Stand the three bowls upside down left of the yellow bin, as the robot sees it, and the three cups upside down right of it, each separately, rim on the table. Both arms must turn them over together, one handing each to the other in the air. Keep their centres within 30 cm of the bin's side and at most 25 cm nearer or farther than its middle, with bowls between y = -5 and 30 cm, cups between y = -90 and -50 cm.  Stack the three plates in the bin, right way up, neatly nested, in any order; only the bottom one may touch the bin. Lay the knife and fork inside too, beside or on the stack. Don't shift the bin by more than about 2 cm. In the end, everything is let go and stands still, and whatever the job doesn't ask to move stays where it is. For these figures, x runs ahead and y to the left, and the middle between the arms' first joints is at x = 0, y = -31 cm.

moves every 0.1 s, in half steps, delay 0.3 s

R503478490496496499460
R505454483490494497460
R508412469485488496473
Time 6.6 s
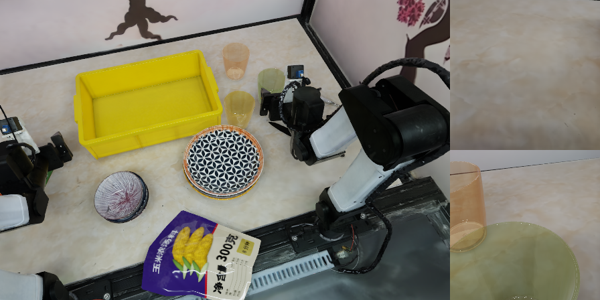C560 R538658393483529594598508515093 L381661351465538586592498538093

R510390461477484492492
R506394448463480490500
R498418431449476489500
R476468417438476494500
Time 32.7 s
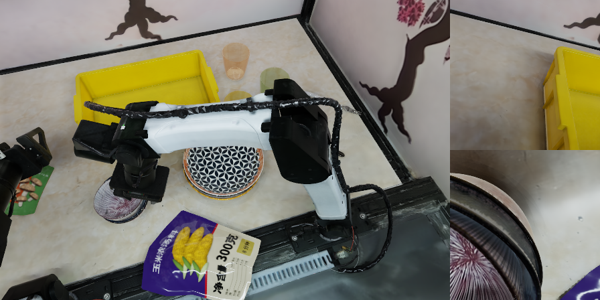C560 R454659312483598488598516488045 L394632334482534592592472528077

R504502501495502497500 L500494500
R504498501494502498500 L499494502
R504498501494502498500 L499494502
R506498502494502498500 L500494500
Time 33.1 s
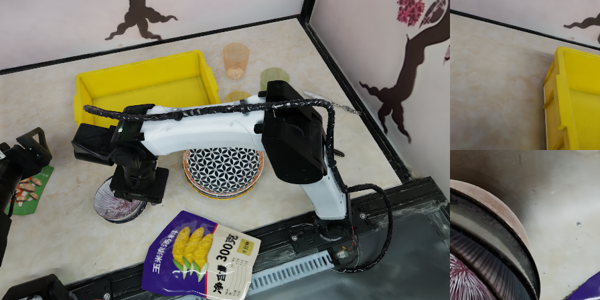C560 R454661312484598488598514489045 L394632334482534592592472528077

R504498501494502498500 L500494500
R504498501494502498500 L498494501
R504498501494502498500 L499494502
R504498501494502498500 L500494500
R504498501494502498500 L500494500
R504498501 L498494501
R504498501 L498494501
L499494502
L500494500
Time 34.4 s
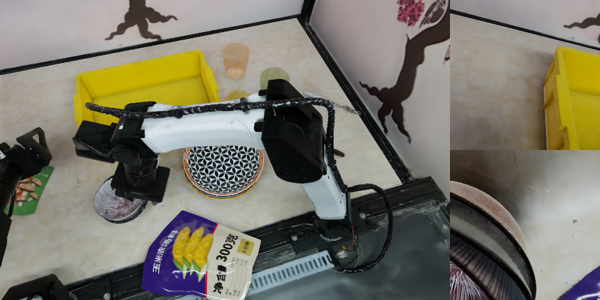C560 R455661312485598485598513487045 L394632334482534592592472528077

L500494500
L500494500
L499494502
L500494500
L499494502
L498494501
L498494499
R499500502500500500460 L498494499
R499500502500500500460 L500494500
R499500502500500500476 L499494502
L500494500
R502502499 L500494500
R502502499 L500496500
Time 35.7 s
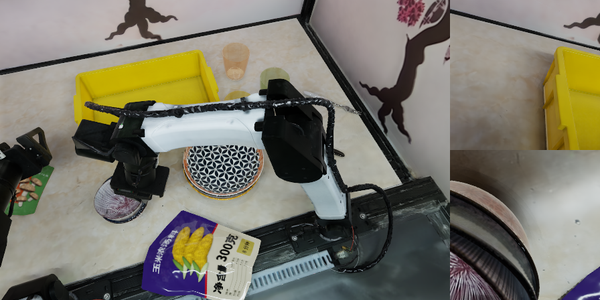C560 R454660313484598485598514487003 L394632334482534592592472528077

L499496502
L499496502
L499496502
L498496501
L498496501
L498496501
L499496502
hold
L499496502
L499496502
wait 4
R500478500 L507494498503502495500
R502454501501500502497 L516490494506506487500
R498424501509500513497 L528484489508512477500
R493402502516502525497 L539482485510516470500
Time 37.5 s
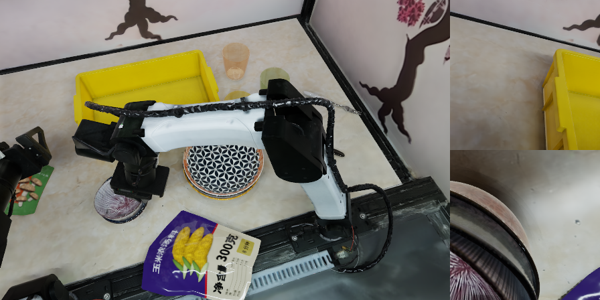C560 R454660313485598485598514487003 L394632335482533593592472528077

R488400505517502529497 L538490487506516469500
R486378505521504545497 L547494486504518462500
R484370504523506556497 L555496481504522455500
R490380508516510564497 L559492478505526450500
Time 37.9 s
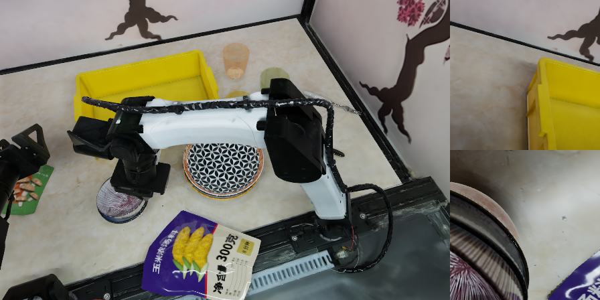C560 R456657313487598487598512487003 L397628334488528595591465522077

R488392513507512568497 L564488476504528447500
R486412521498514570497 L566492476500530446500
R481420524491514574497 L571496475496532445500
R478422527486512577497 L569494475494534445500
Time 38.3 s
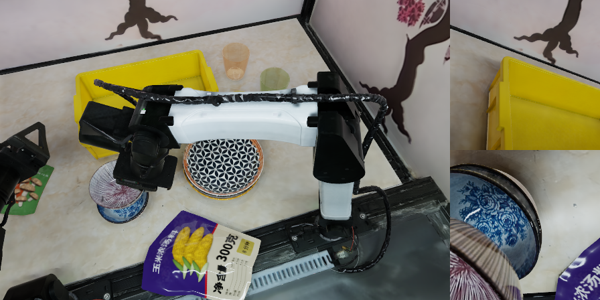C560 R459644313471595495595529488003 L403624332500522598585449511077

R475416524485510581497 L569490475494534445500
R472404520486506585497 L569486475492536444500
R471398517487502588497 L571484473491536446500
R473392518491498591497 L572480471489538447500
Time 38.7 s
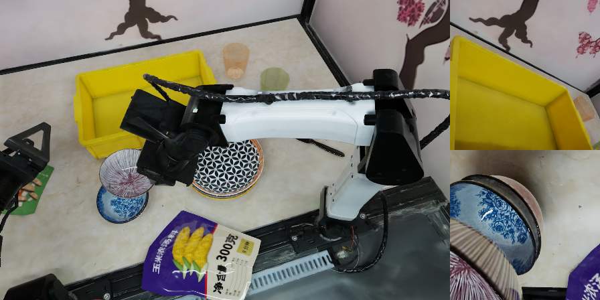C560 R465643317452588494587545479003 L412621329518517597572431499077

R476388519494496592497 L572478471489538449500
R481386518498494593497 L570474471486540451500
R483378518504490594497 L572468469486542453500
R487372517510486596497 L572460469485542455500
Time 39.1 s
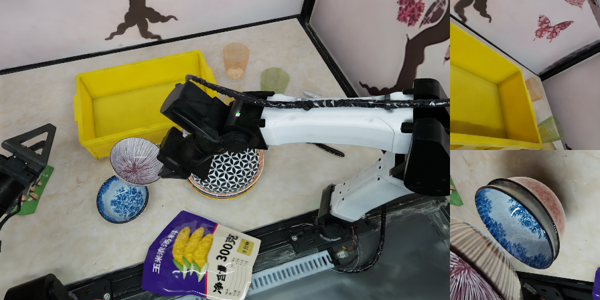C560 R468641321432573490572563469003 L420618326535511593554416490077

R491368518516484597497 L572454469485542457500
R498364516522480597497 L572454469484544459500
R505360514528478596497 L568458470482544460500
R511356511536476592497 L563462471479542463500
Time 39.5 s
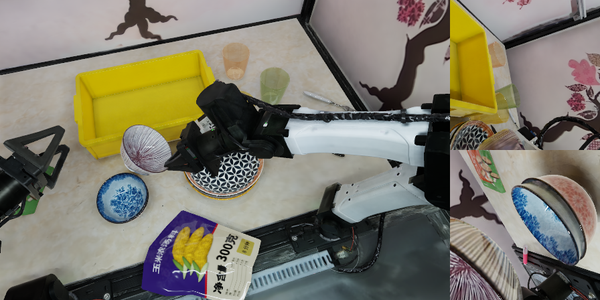C560 R471640325416552488553577464003 L430615323552508585533406488077

R515358504541474587497 L557464474480536468500
R513370497540476575497 L545468477484530473500
R515386491540478567497 L534474480487524478500
R520400489539480558497 L527480484488520482500
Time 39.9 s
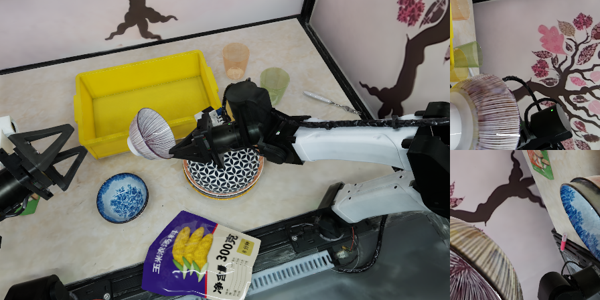C560 R473635330405527486530590467003 L439610320568503573514401491077

R521408491538482553497 L522484487489516487500
R523414492537484549497 L521488489490516489500
R520420487534488542497 L515490490492512492500
R521426485533490540497 L512492493493510494500
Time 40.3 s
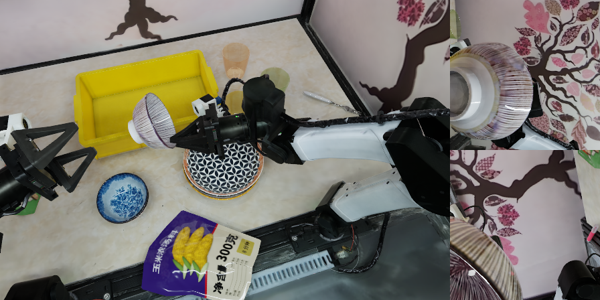C560 R474628333402509481514596476003 L444607317575499566503400495077

R523428485533490540497 L508494494495506497500
R523434492532490537497 L508496494495506497500
R521440491529494532497 L508496494495506497500
R518442486525494529497 L508496494495506497500
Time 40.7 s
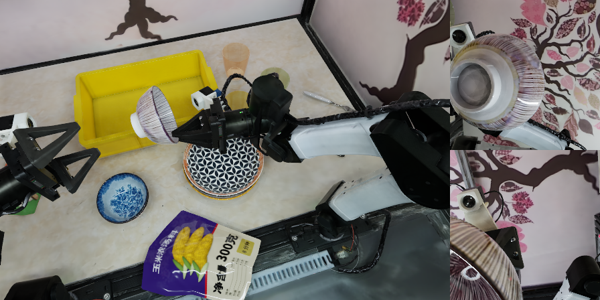C560 R475624333403501477505598483003 L446606317577498564500400496077

R515446481524496527497 L507496496497506497500
R515452483521498522497 L505496495496506499500
R514456485519498522497 L505498495496504499500
R514456487518500519497 L505498495494504498500
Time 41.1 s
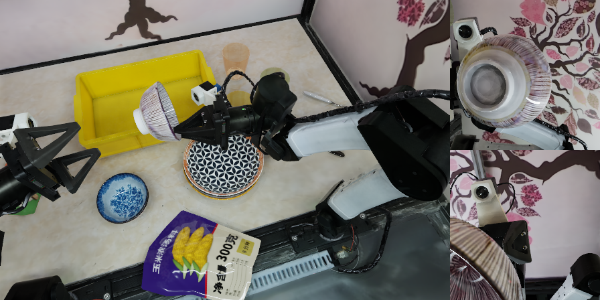C560 R476622334404496474499599487003 L446606317577498563500400497077

R514456487518500519497 L505498495494504498500
R513458489518500519497 L505498495494504498500
R513458489518500519497 L505498495494504498500
R513458489518500519497 L505498495494504498500
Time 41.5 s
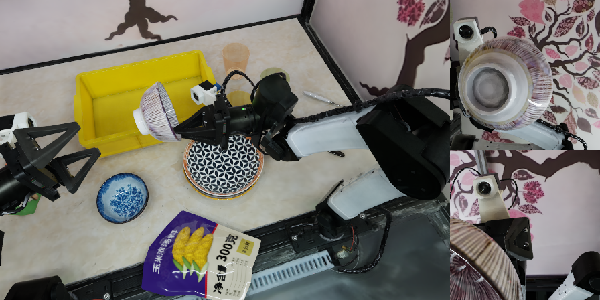C560 R476621334404495473498599488003 L446606317578497563500400496077

R513458489518500519497 L505500497494504498500
R513458489518500519497 L503506497494504498500
R511458489516500519497 L502508499494502498500
R511460490516500519497 L502506501
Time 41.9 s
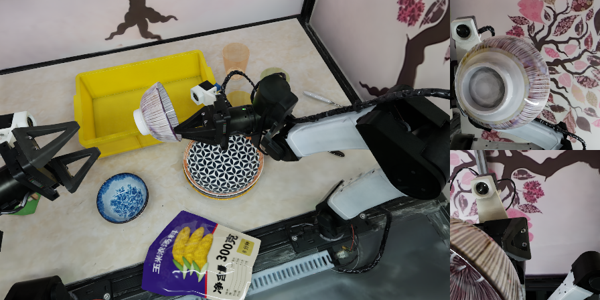C560 R477621333404495473498599488003 L446605316578497563500400496077

R511460490516500517497 L500506500
R511462490516500517497 L500506500
R511464490514500516497 L499504502
R511464490514502516497 L499504502
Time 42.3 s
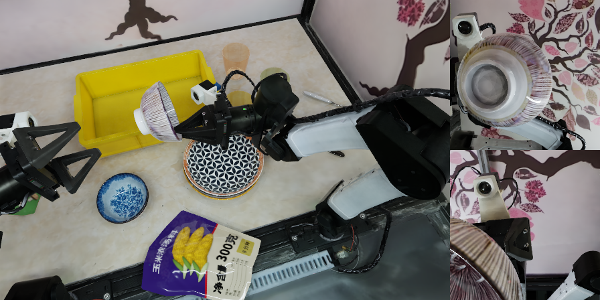C560 R477621333404494473497599489003 L447605316579498562500400497077

R511464490514502516497 L500504500
R510462492516502517497 L500504500
R510460492516502517497 L499504502
R508460492516502517497 L499504502
R508460492516502517497
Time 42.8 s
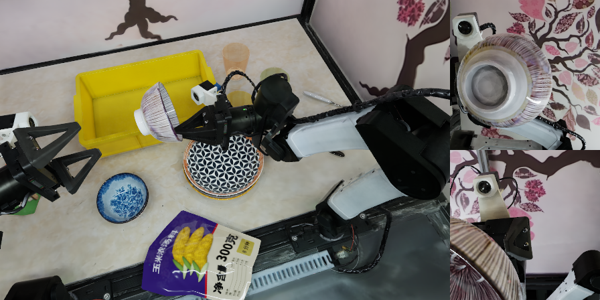C560 R477621333404494473497599489003 L447605316579498562500400497077

R510460492516502517497
R510460492516502517497
R510460492516502517497
R508460492516502517497
R508460492516502517497
R508462492516502517497
R508464494514502516497
R508466494514502516497
R508466494515502514497
R508468494513502514497
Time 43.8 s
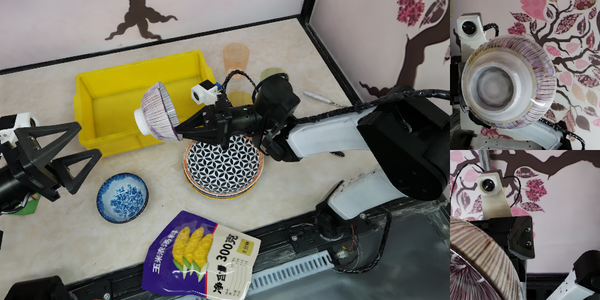C560 R477620333404494473496599489003 L447605316579498562499400498077

R508470494513502514497
R508470494513502514497
R508470494513502514497
R508470494513502514497
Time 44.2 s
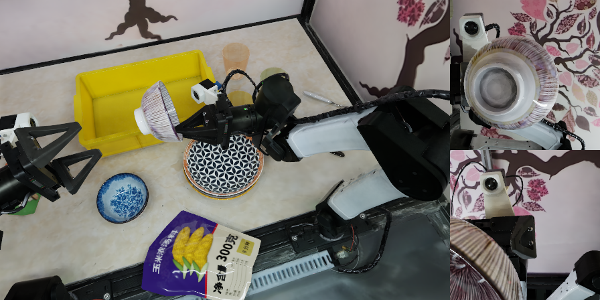C560 R477620333404493473495599490003 L447605316579498562499400498077

R508470494513502514497
R505472495511502511497
R505476497510502511497
R502486501505502505497
R499492502
R499496502
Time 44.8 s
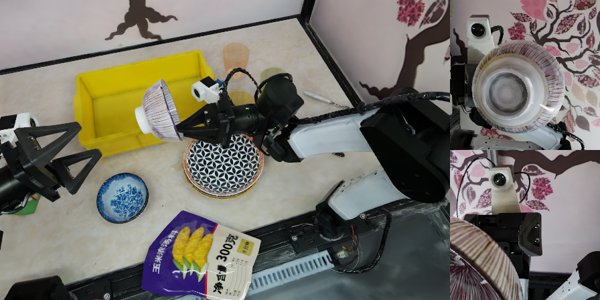C560 R478617332404491472492599494003 L447605316579498562499400498077

R499496502
R499496502 L518498511502504494500
R499496502 L537498524503506490500
L557496542506508485500
L556496554509502482500
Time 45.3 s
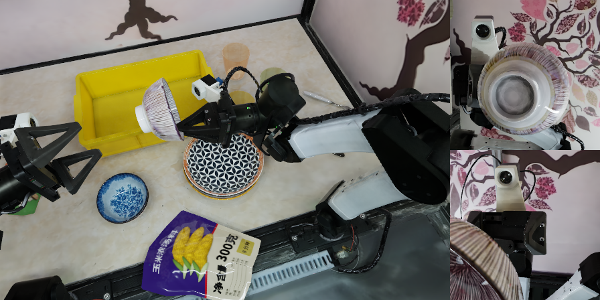C560 R478616332405490472491599495003 L447605316579498561499400499077

L542494552511496480500
L532482544515490483500
L524476533516488486500
L523470523520490489500
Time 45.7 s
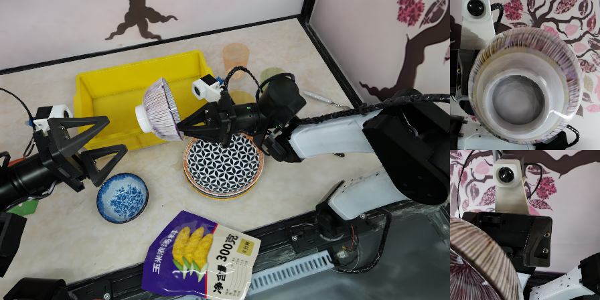C560 R478616332405489472490599495003 L458608321585496552493400503077

L515476521515490490500
L510482517513490491500
L509480513512492493500
L510482511510492494500
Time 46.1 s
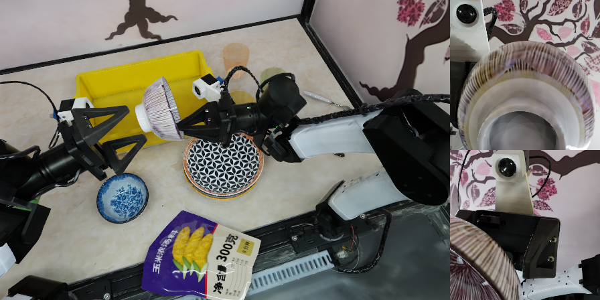C560 R478616332404489473490599495003 L464608325585491552488401502077

L510484511509492496500
L510482511509492496500
L510478511511492497500
L504474509512492495500
